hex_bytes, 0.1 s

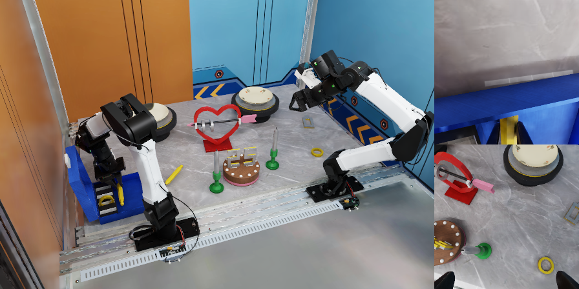R 294 654 1103, -39 72 57, 83 1 56, 94. L -348 897 951, 19 98 5, 93 -20 29, 16. Camera 920, 0 60 80, 100 0 0

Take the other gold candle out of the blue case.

8008008008008008000007FF81C781800800800FFF
